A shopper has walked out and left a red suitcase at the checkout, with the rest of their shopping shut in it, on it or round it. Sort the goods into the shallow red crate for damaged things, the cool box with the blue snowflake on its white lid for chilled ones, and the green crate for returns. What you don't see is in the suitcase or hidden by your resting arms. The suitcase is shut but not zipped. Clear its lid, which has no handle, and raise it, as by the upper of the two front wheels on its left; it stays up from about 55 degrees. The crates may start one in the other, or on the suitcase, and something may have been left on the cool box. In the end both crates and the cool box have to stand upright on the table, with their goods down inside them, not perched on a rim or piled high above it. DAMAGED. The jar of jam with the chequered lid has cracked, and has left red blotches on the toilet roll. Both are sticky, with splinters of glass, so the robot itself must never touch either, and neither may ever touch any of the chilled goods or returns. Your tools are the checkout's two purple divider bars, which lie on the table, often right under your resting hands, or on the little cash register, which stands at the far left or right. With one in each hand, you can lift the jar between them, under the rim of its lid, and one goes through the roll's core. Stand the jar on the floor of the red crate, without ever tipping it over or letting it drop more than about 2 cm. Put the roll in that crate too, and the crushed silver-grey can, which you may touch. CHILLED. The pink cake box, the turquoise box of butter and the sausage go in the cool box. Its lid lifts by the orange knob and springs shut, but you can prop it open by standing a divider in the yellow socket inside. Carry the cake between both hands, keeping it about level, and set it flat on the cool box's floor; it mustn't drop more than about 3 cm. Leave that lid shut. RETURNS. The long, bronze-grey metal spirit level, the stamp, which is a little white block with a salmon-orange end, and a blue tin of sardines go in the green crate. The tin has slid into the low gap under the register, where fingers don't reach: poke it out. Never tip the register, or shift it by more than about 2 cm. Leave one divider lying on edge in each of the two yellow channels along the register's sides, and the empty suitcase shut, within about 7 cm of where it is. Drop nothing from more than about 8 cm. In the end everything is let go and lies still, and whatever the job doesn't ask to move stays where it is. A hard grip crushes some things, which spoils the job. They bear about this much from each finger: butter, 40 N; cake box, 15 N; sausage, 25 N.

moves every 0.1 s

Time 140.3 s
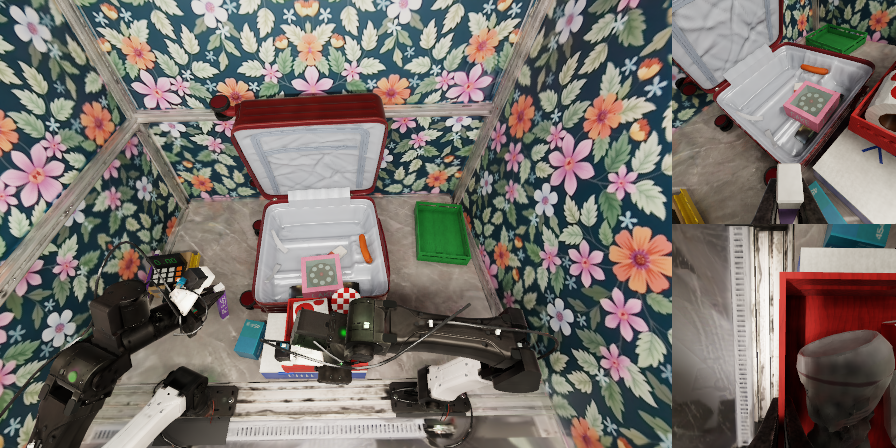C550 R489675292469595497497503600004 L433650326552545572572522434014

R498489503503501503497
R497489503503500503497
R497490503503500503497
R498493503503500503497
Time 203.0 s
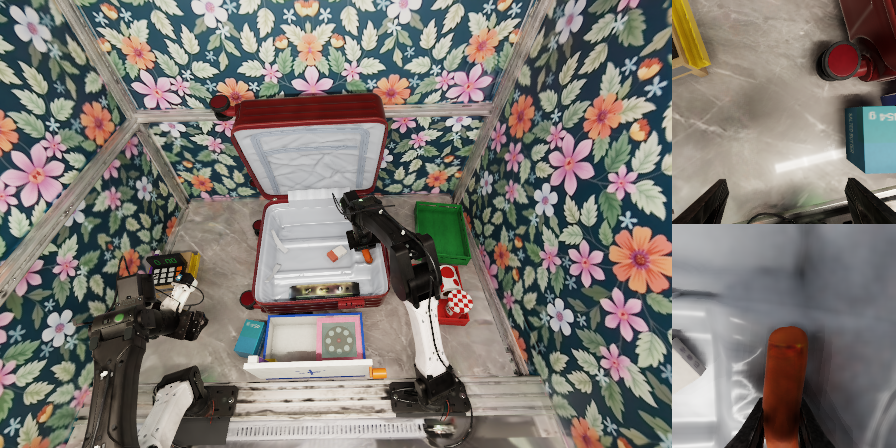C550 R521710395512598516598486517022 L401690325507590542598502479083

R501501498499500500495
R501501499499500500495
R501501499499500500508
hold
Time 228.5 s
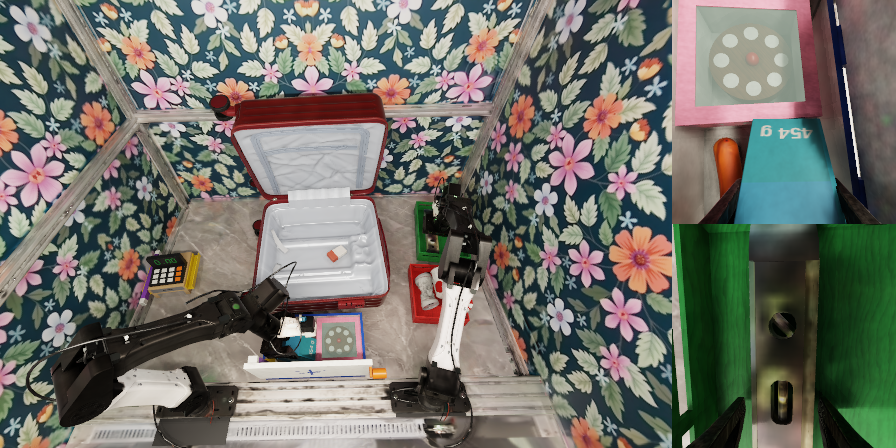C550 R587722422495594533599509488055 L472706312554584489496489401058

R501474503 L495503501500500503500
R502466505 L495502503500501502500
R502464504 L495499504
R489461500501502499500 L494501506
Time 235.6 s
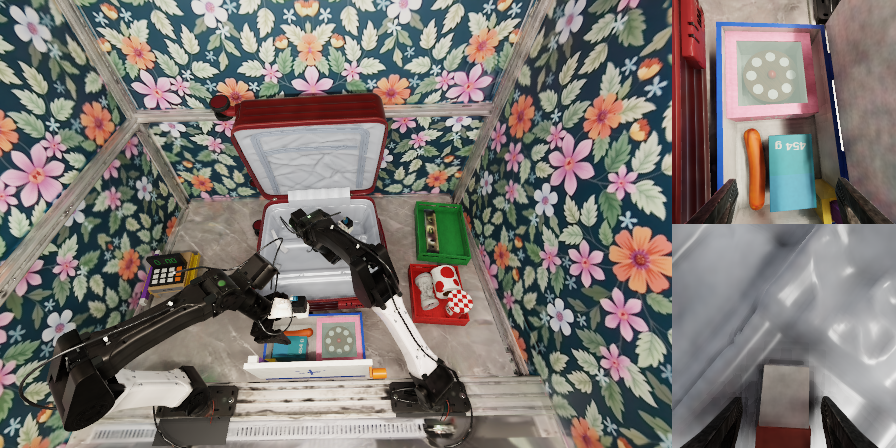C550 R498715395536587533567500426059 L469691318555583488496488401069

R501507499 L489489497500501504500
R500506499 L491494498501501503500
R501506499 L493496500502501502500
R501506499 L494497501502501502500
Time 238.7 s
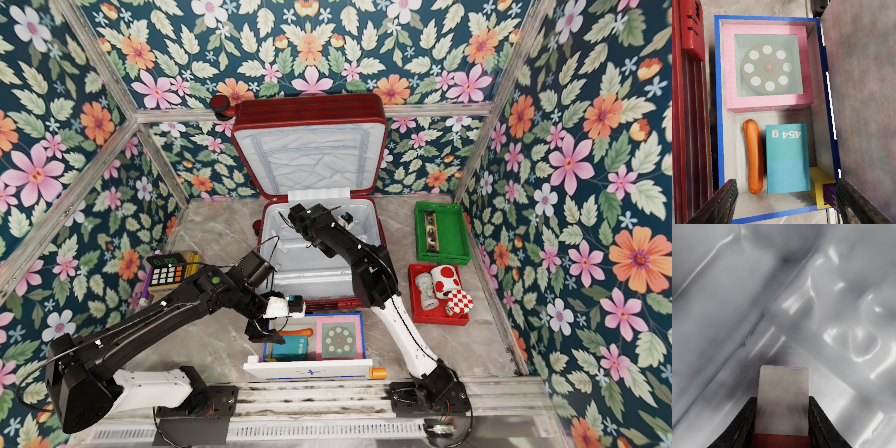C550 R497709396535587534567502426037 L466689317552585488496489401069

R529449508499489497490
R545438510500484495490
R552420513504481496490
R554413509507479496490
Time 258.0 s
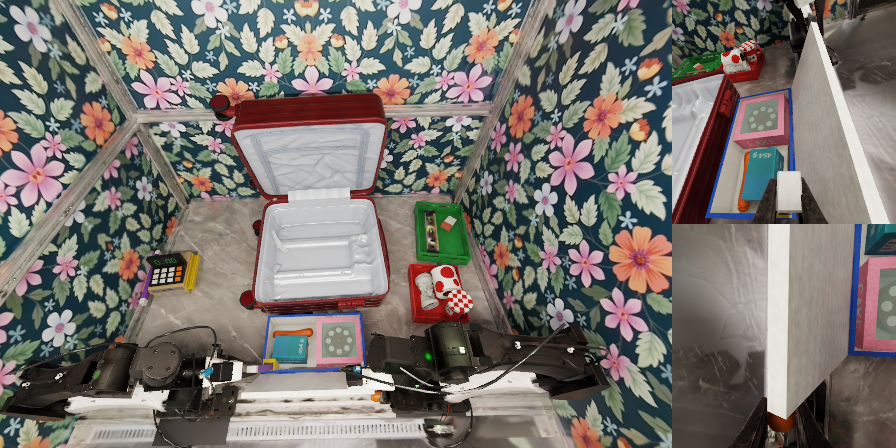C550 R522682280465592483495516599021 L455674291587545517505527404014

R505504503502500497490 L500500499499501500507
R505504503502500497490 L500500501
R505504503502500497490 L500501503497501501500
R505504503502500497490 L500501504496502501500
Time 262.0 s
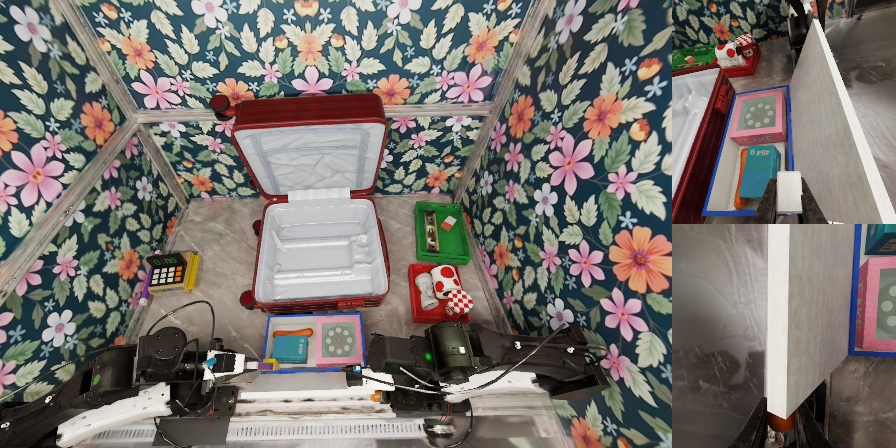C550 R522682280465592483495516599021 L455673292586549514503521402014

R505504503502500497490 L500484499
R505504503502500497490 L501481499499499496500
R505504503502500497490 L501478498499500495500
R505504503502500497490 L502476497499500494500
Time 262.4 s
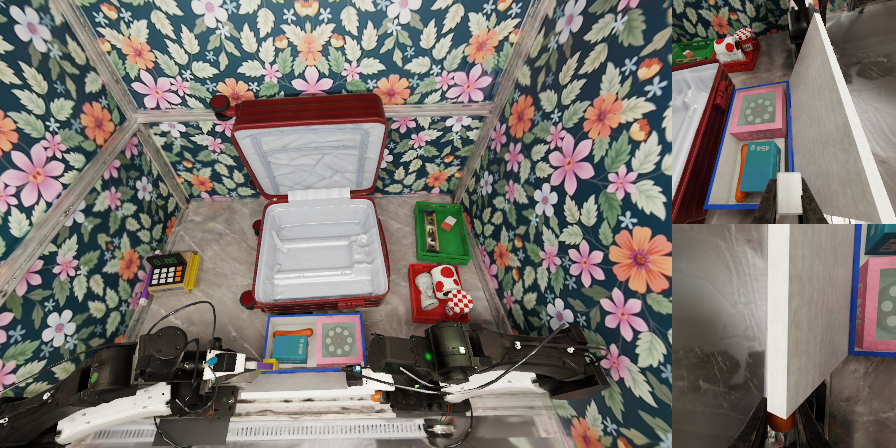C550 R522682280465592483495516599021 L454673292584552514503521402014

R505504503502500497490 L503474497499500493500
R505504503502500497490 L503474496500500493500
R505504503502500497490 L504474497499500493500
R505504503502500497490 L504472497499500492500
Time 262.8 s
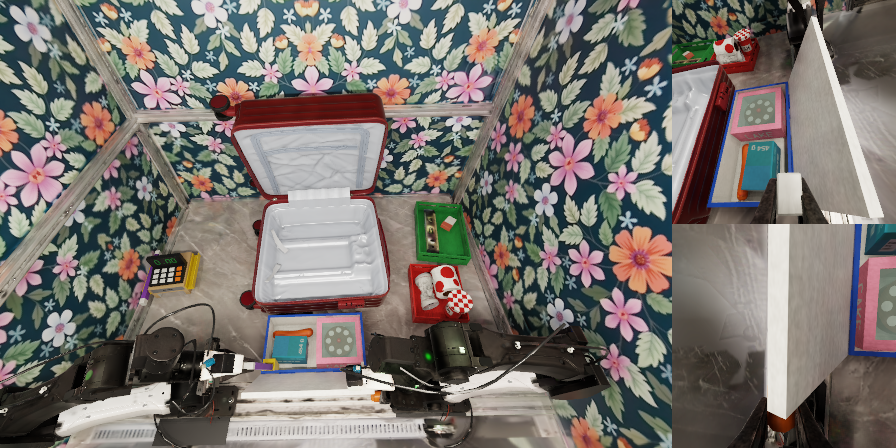C550 R522682280465592483495516599021 L454671291584552514503522402014

R505504503502500497490 L504472497499500492500
R505504503502500497490 L504472497499500492500
R505504503502500497490 L504472497499500492500
R505504503502500497490 L505471497499500491500
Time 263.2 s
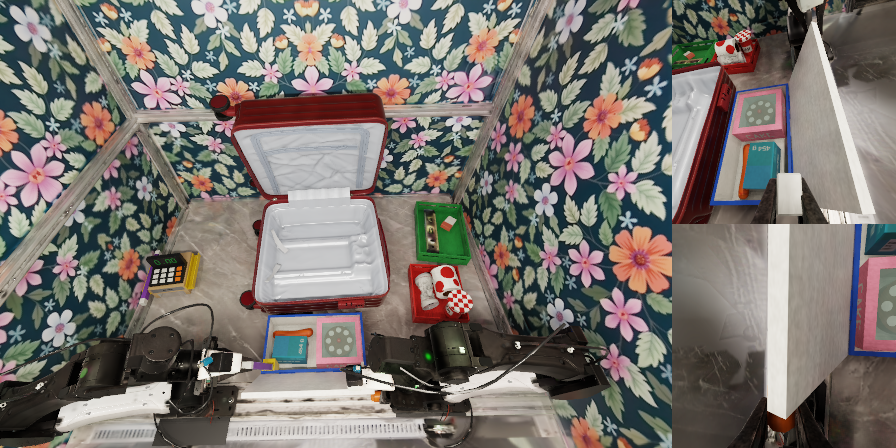C550 R522682280465592483495516599021 L453668291584553514503521402014

R505504503502500497490 L505473497499500491500
R505504503502500497490 L505474498499500491500
R505504503502500497490 L505474498499500491500
R505504503502500497490 L505475498499500491500
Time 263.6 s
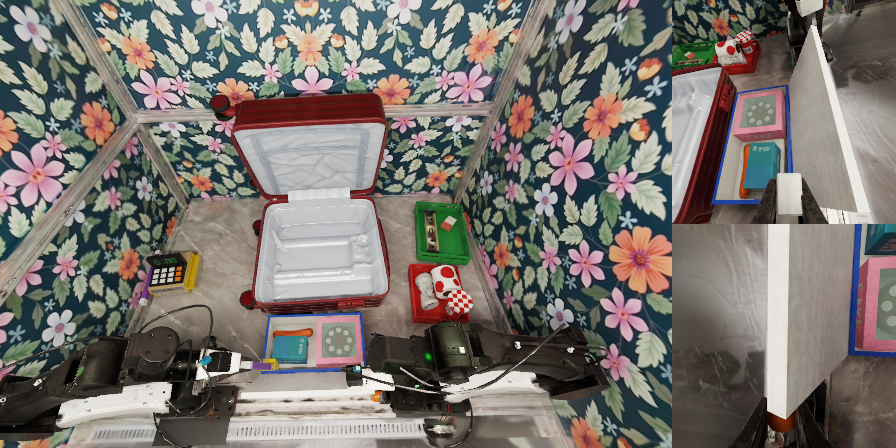C550 R522682280465592483495516599021 L453667291584553514503521402014

R505504503502500497490 L505476498499500491500
R505504503502500497490 L505477498499500491500
R505504503502500497490 L505478498499500491500
R505504503502500497490 L505478498499501491500
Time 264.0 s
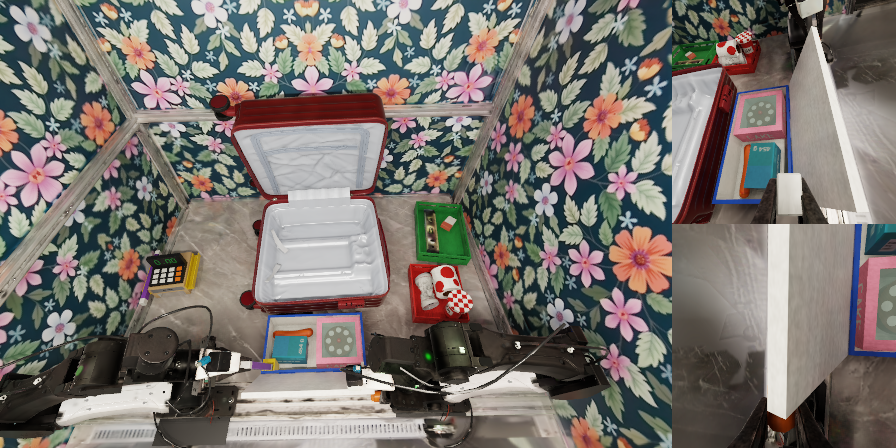C550 R522682280465592483495516599021 L453666291584553514503521402014

R505504503502500497490 L505478498499501491500
R505504503502500497490 L505480498500501491500
R505504503502500497490 L506484498500501493500
R505504503502500497490 L505488500501500494500
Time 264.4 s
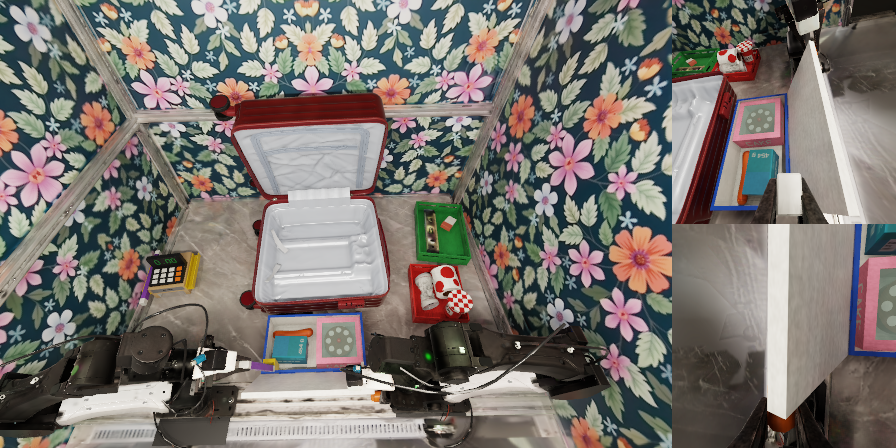C550 R522682280465592483495516599021 L454663290586550513503519402014

R505504503502500497490 L503491502502500496500
R505504503502500497490 L502495502502499497500
R505504503502500497490 L501497502
R505504503502500497490 L500499502
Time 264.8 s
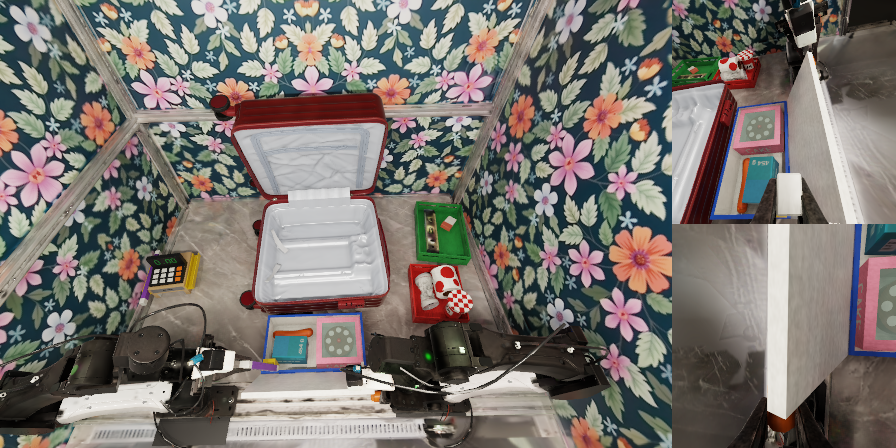C550 R522682280465592483495516599021 L455661290588546512503519402014

R505504503502500497490 L499500503
R505504503502500497490 L499501502
R505504503502500497490 L499501501
R505504503502500497490 L499501501
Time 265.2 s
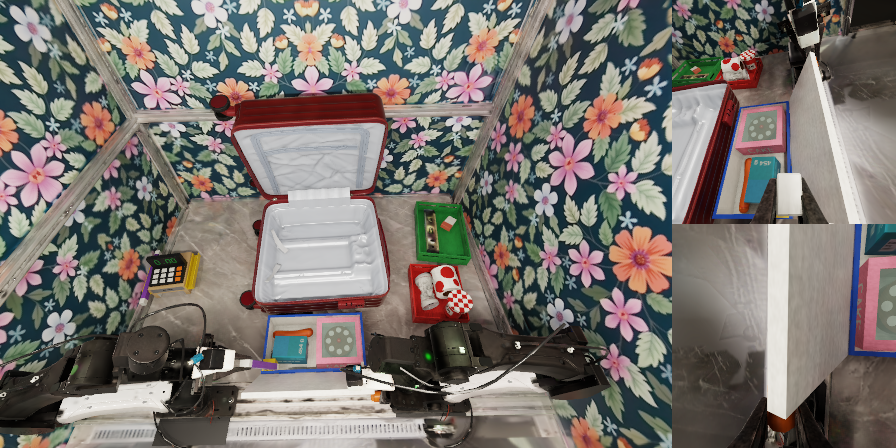C550 R522682280465592483495516599021 L455661290588546513504520402014

R505504503502500497490
R505504503502500497490
R505504503502500497490
R505504503502500497490
R505504503502500497490
R505504503502500497490
R505504503502500497490
R505504503502500497490
R505504503502500497490 L499499499500500501490
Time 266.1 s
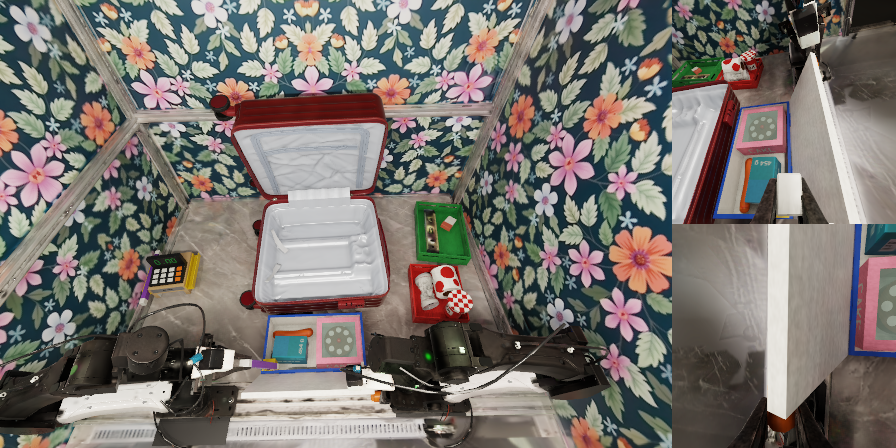C550 R522682280465592483495516599021 L455661290588546513504520402014

R505504503502500497490 L499496499
R505504503502500497490 L499488498
R505504503502500497490 L499482497
R505504503502500497490 L502482506498495506490
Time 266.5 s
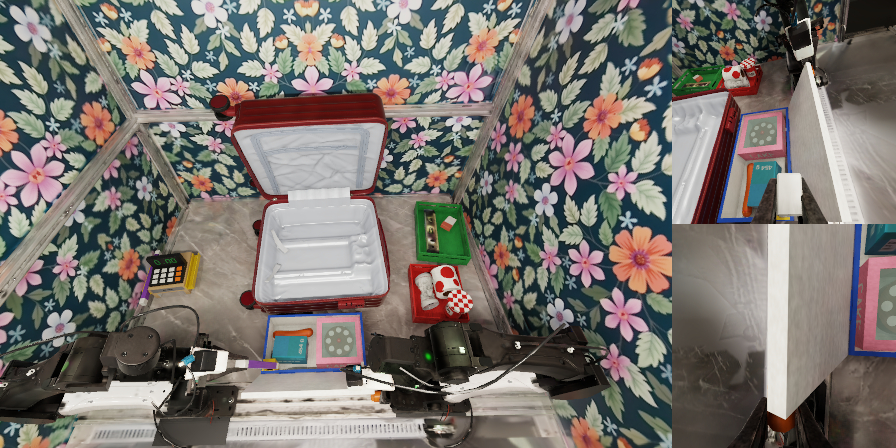C550 R522682280465592483495516599021 L455655288589544511502522402014

R505504503502500497490 L504488517497489511490
R505504503502500497490 L504508541493476522490
R505504503502500497490 L501526556489469530490
R505504503502500497490 L491539565483464535490
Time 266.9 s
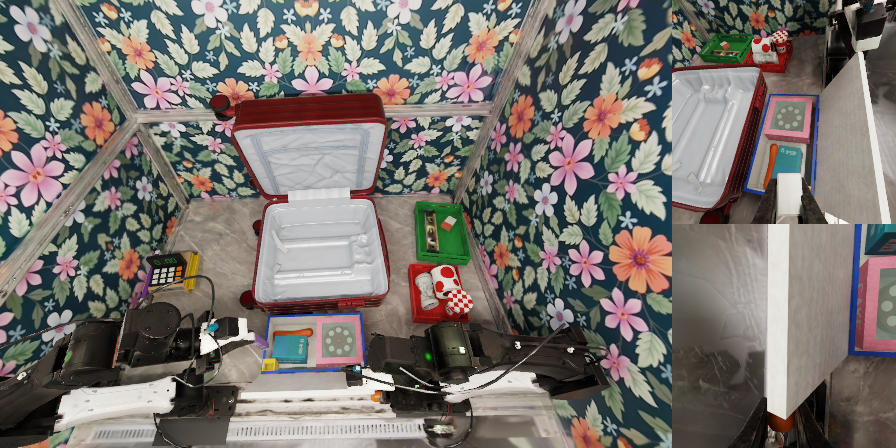C550 R522682280465592483495516599021 L456655304573560533526520405014

R505504503502500497490 L483544563478465534490
R504502507503500497490 L470541557473466530490
R503500511504500497490 L461538552471466526490
R502495520506499497490 L451536545467465520490
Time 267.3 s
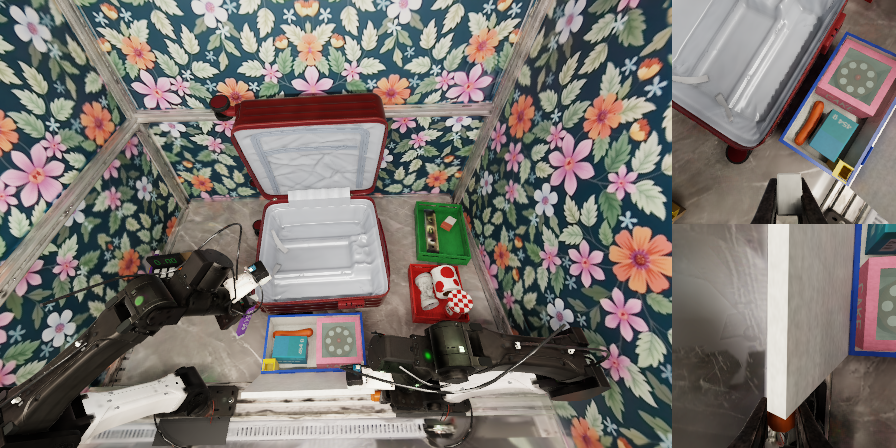C550 R521682280466592483495517598021 L447666329534586538561511421014

R501491530508499498490 L446536537465465516490
R502490539511499498490 L446538532463465512490
R502493543512499499490 L450537529462465509490
R502497547514499499490 L458540530462463507490
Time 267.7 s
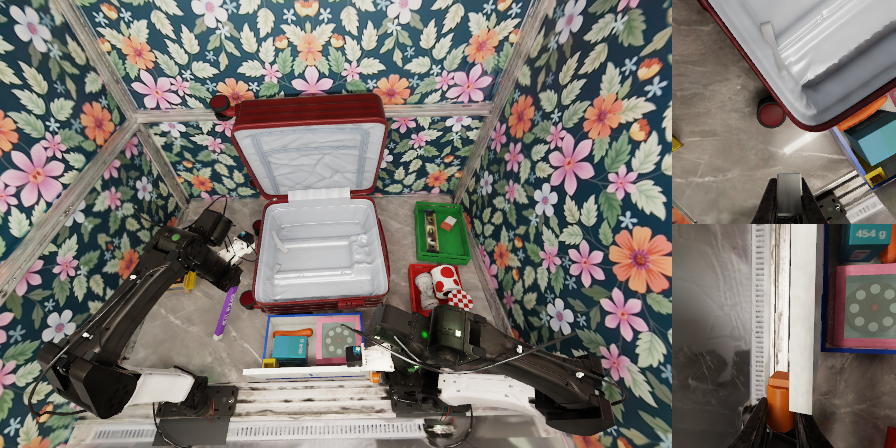C550 R521678289464592488496512599021 L428678347510598517587500451014

R502501550515498499490 L463543532462460506490
R502509553514498497490 L466549528463459505490
R502515554513498497490 L465552524464458505490
R502523552511498496490 L463557514464459506490
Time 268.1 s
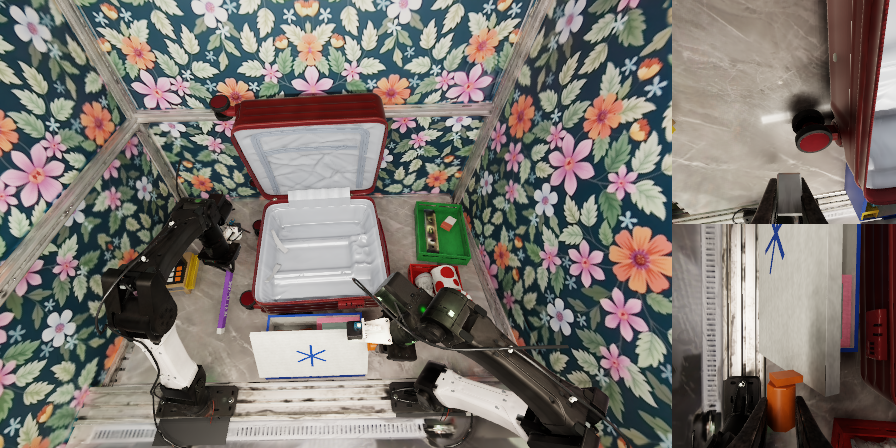C550 R521677304461592502496496600021 L417692362504600493599495485014

R502529545507498497490 L462558507464459506490
R502533537505498498490 L473551494470469504490
R502535530504498500490 L483543485475477503490
R503537523504498501490 L496530478482487501490
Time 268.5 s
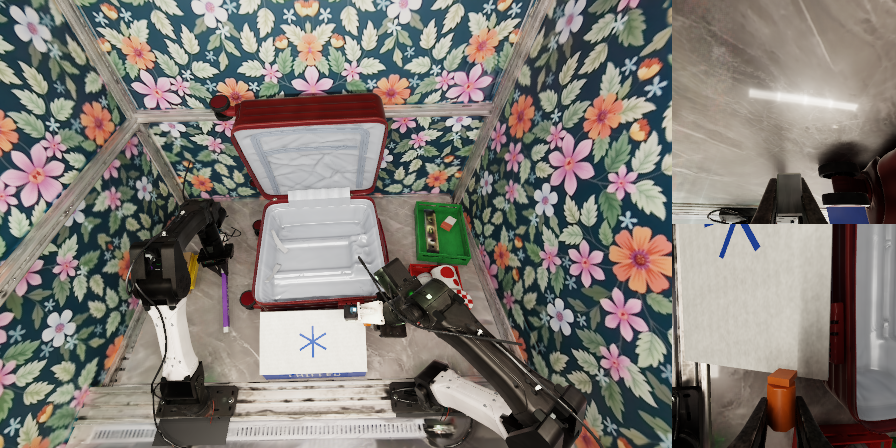C550 R520688323463591516496481598021 L404712369505596472598501520014

R503539520504498501490 L503526479486492500490
R503535513503498502490 L504527479488494500490
R503532508503498501490 L503529481488495499490
R502521503502498501490 L503530482489496499490
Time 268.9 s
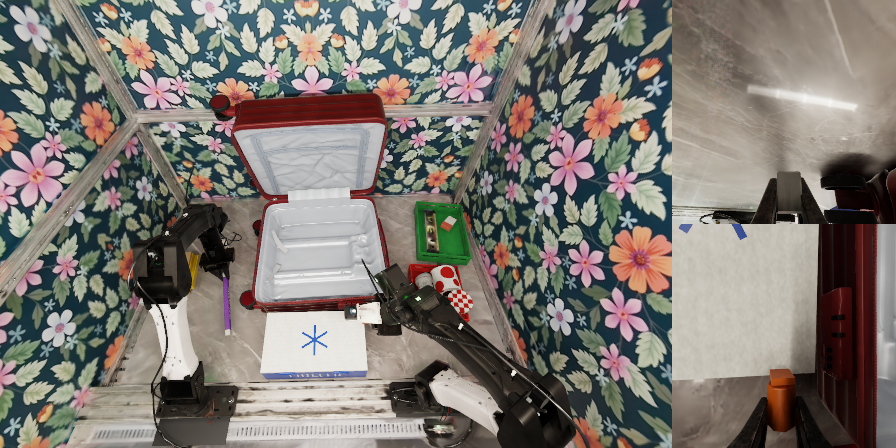C550 R520701329463590521496476597021 L404717368506595470597501523014

R501513501 L503529484490496499490
R502505499 L503527484490496499490
R502505499 L503524485490497500490
R502504499500499500524 L502521484490497500490
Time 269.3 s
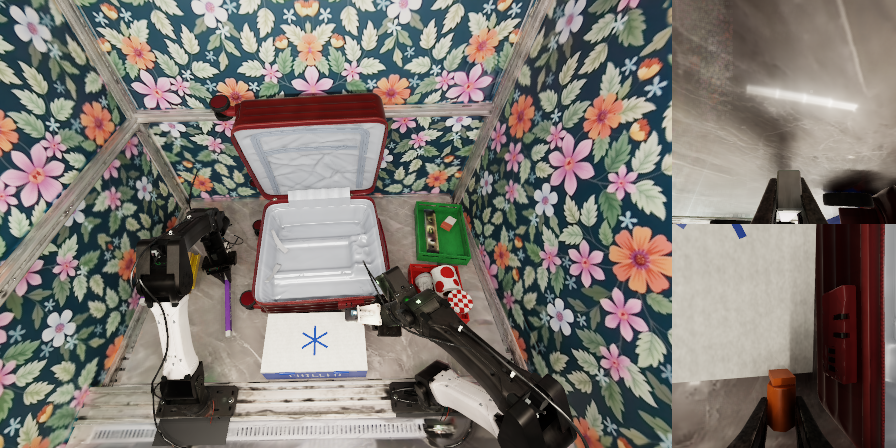C550 R521702329462590522496475597024 L405722368506595469597501523014

R502504498500499500524 L502519484491497500490
R500498499500499501517 L502515483491497500490
R496486503502500504500 L502513483490496500490
R494476505503500505500 L502512483490496500490
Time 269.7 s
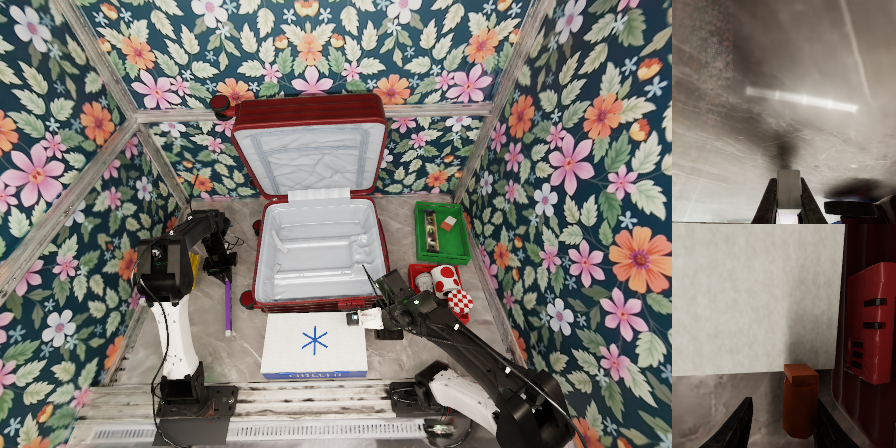C550 R523706327466592518494479598044 L405723368506595470597501523014

R494469505503500505500 L502511482490496500490
R493463505503500505500 L502511482490497500490
R494462504502500505500 L502510483491497500490
R495468502502500505500 L502505487493498499490
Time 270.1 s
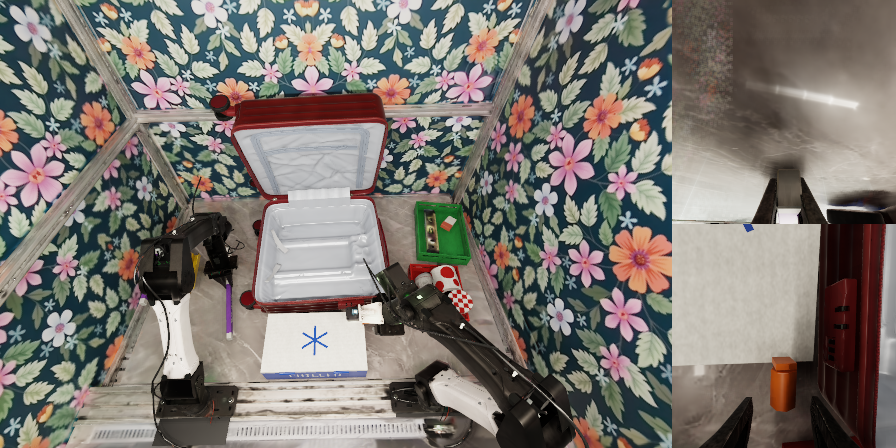C550 R522699328465592519494477597044 L405726366506594466597502525014

R495474501501500504500 L502500491495499499490
R495481500501500504500 L502499491495499499490
R495484501501500505500 L502499491495499499490
R494486502502500505500 L502499492496500499490
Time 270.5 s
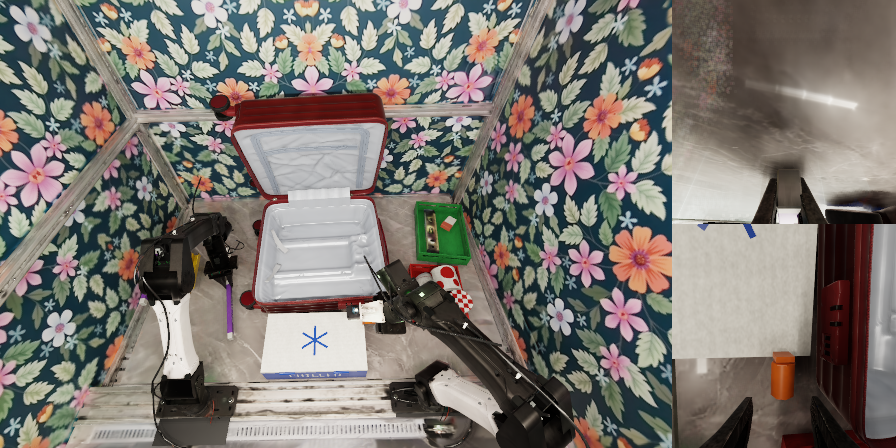C550 R523697328466592519494478597044 L405726366507594465596503526014

R493485503502500505500 L501499492496500499490
R493485504502500505500 L501500493496501499490
R493485504503500505500 L500500494497501500490
R493487503502500505500 L500500496
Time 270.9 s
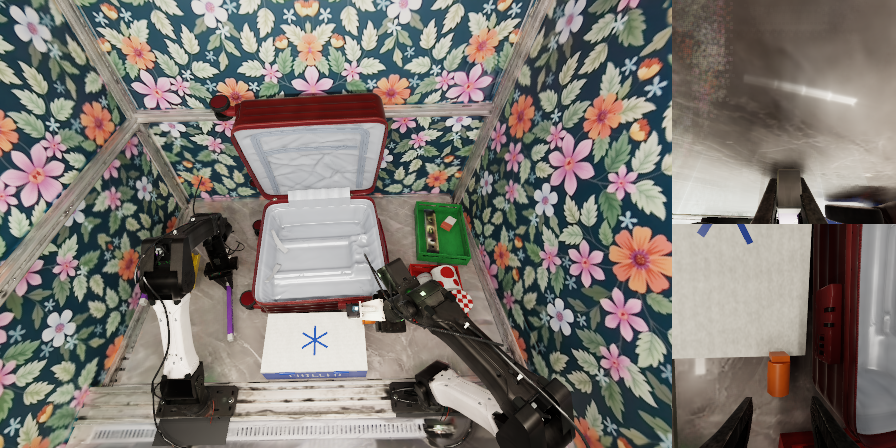C550 R522695328465592520494477597044 L406726365508592463596502527014

R495492501501500504500 L499500498
R496495500500500503500
R497498500
hold
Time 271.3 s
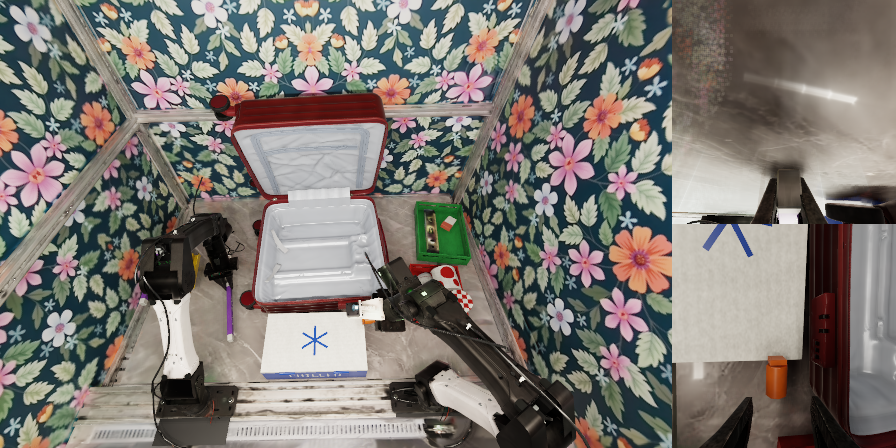C550 R521693328463591520494476597044 L406726364508592462596502527014

hold
hold
L499499500
hold
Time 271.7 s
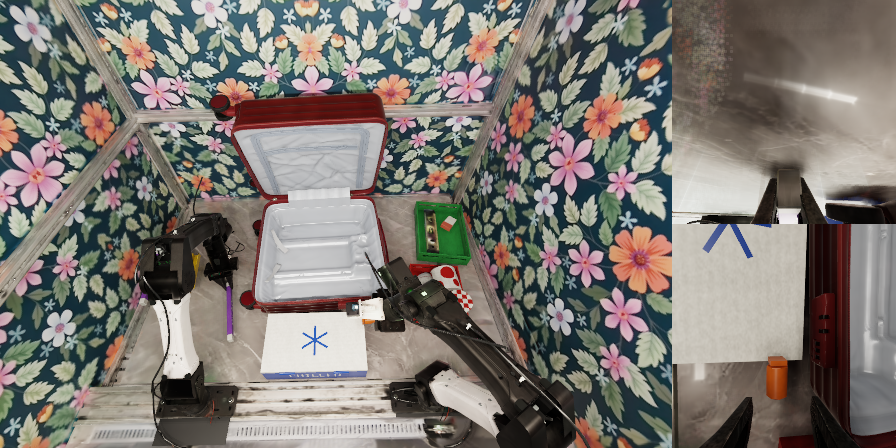C550 R521693328462591520495477597044 L406726364508592462596502527014

L500497500
L500495500
L500493501
L500491502
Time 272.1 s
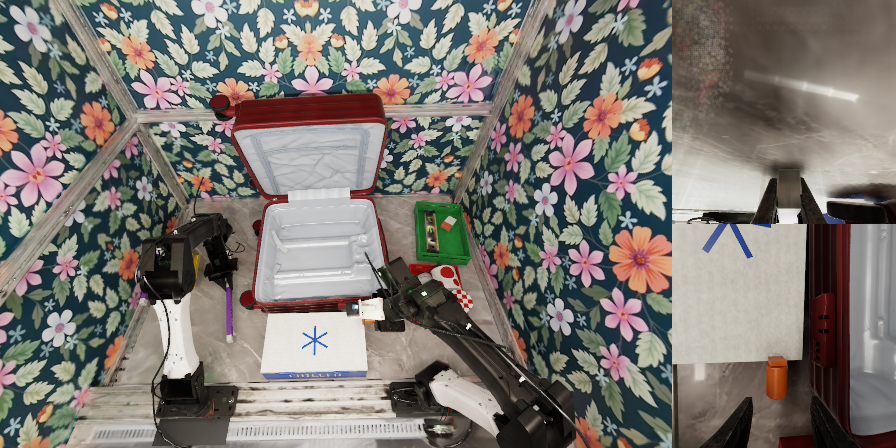C550 R521693328462591520495477597044 L406726363508591460596503526014

L499490503
L499490505503500500490
L499490507504500500515
L499491508504500500515
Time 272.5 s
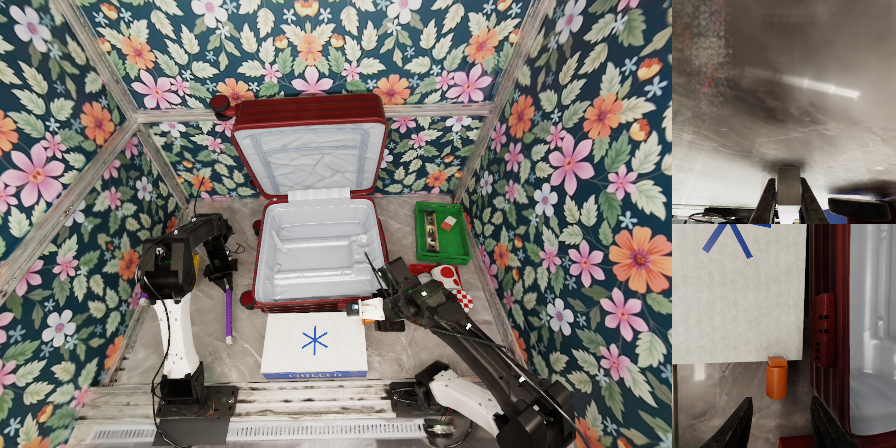C550 R521693328462590520495477597044 L406725362508591458597503526016

L499491508504500500512
L499492509505500500500
L499492510505500500500
L499493510505500500500
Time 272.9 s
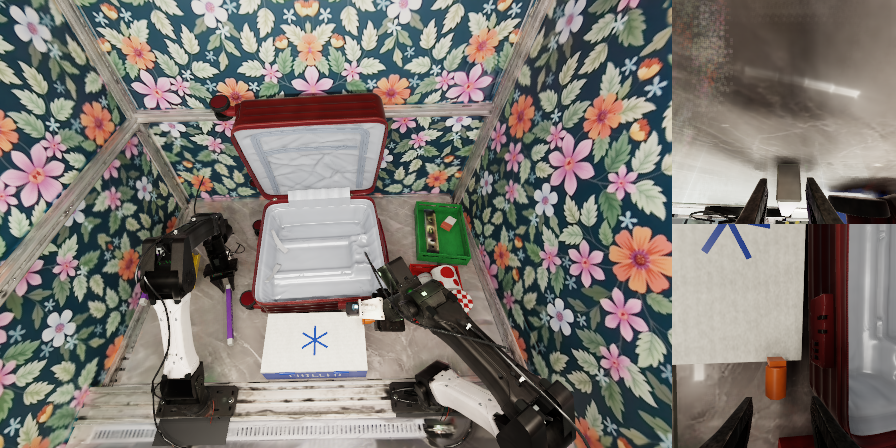C550 R521693328462590520495476597044 L406725362508591459597503526027

L499489508506500500500
L499487505507500500500
L500477503510500500500
L500467503514500500500
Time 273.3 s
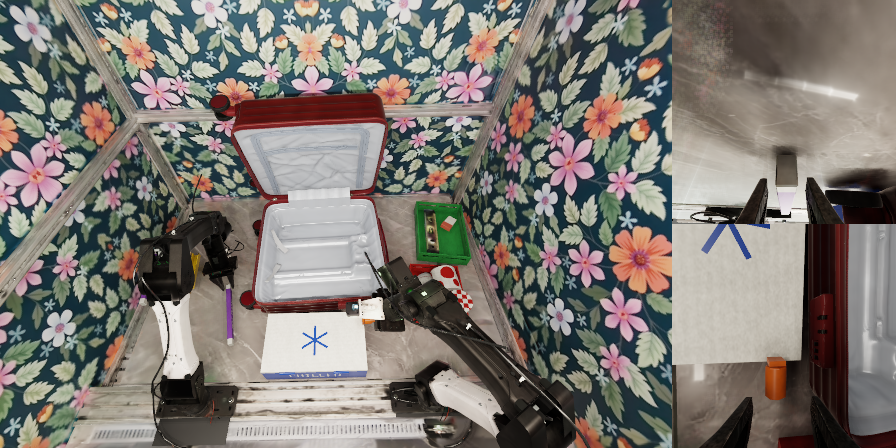C550 R521693328462590520495476597044 L406722363508592462597502526027

L501461502517500500500
L503460502518500501500
L515464481521501506508
L527467462523502511508
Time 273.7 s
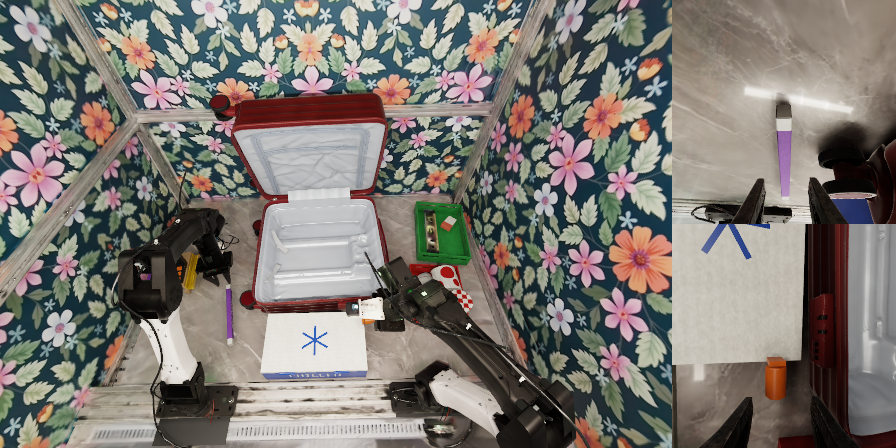C550 R521693328462590520495476597044 L408710358504597476597501523033

L531476443529501514513
L526483444535498514509
L511502448540493509512
L503516455542491505507
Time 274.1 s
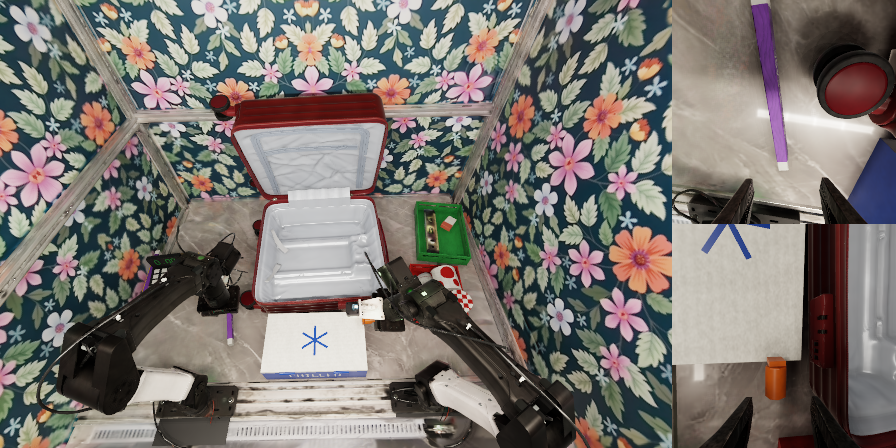C550 R521693328462590520495476597044 L417706331491599505598509516049

L498521475537489500506
L500517493531489497500
L502507513522489496500
L503502517515491497500
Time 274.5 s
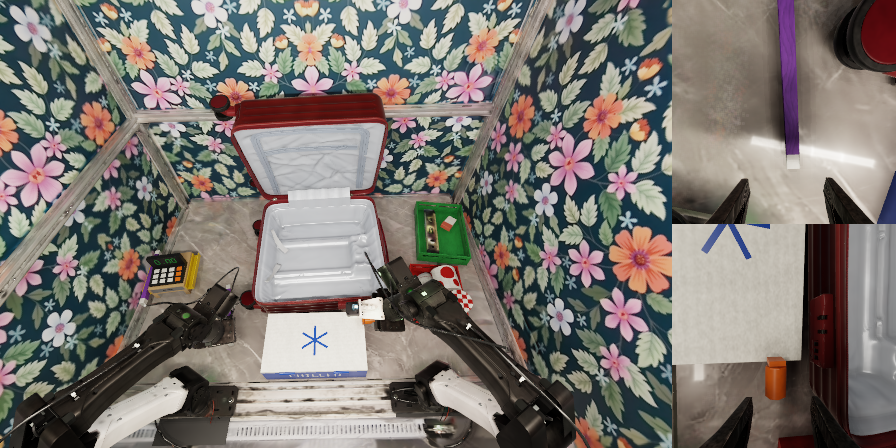C550 R521693328462590520495476597044 L416712322489596527597505523053

L504498518511494497500
L504497515509496498500
L503498513508497498500
L503499512507497498500
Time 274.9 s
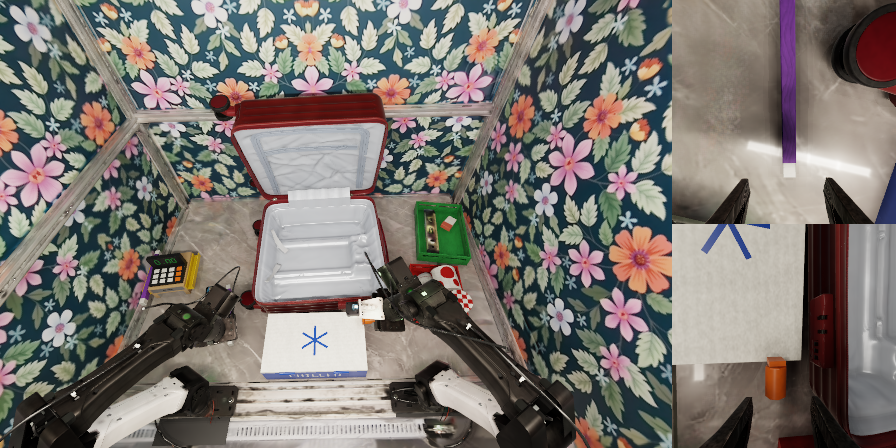C550 R521693328462590520495476597044 L416711324488595530597504526053

L503499510506498498500
L502499507504499498500
L502499505503499499500
L501499502
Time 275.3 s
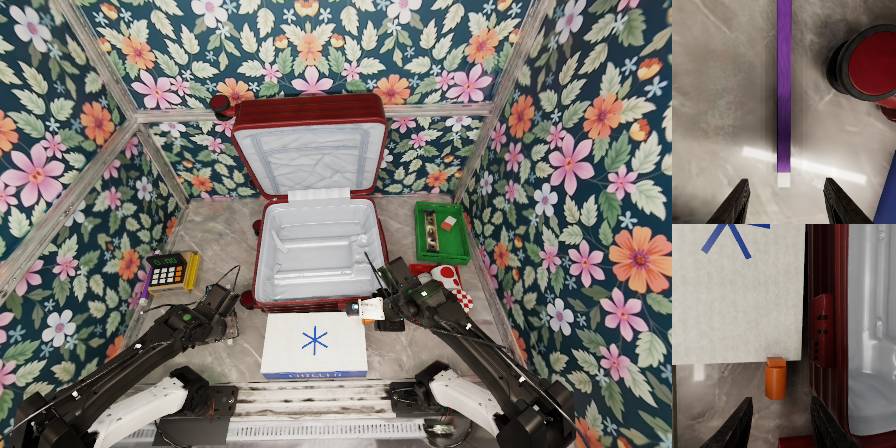C550 R521693328462590520495476597044 L416711326489594534596502527053

hold
hold
hold
L500504498
L500508497
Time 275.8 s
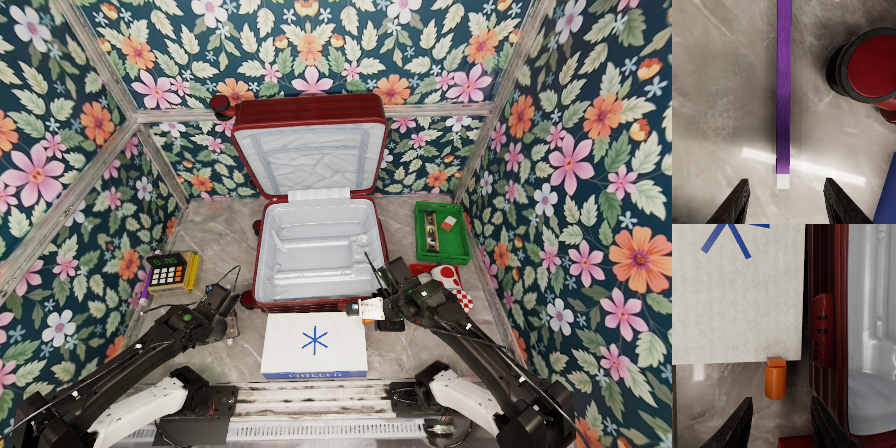C550 R521693328462590520495476597044 L417711326489593534596501528053

L499518495499501500500
L500525493
L501528496
L503527500
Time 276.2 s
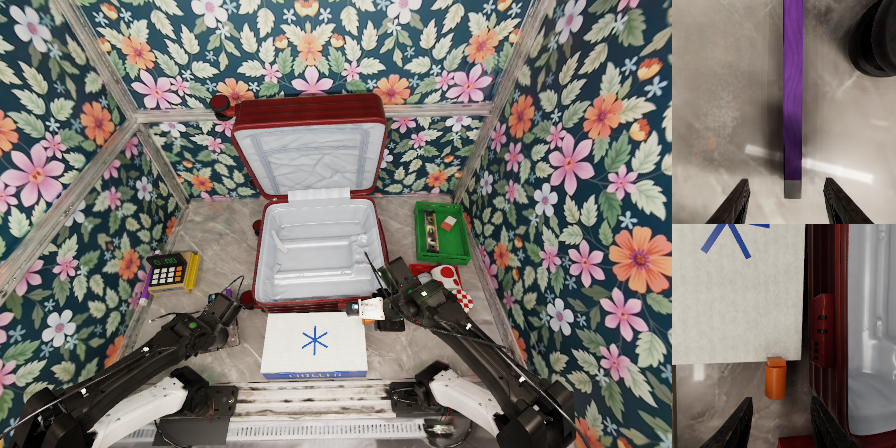C550 R521693328462590520495476597044 L415720323488594532596503527053

L504518505502500498500
L504512506503500498500
L504506506502500498500
L503504504
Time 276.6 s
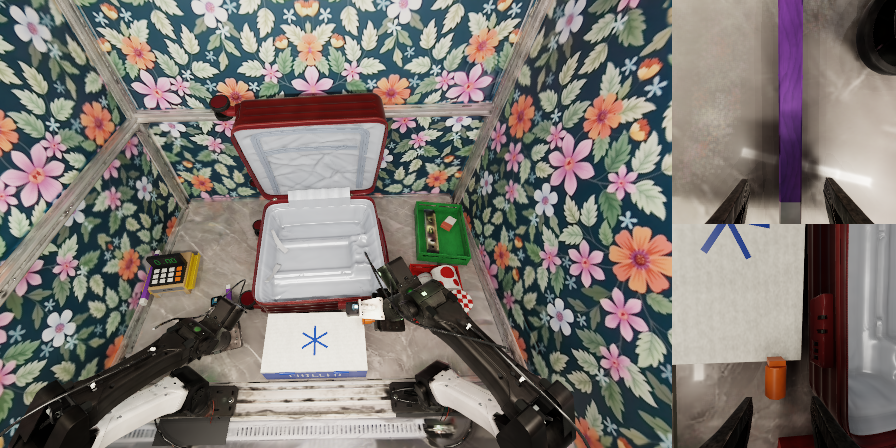C550 R521693328462590520495476597044 L416724324489593534596502527053

L502503503
L501503501
L500502500
hold
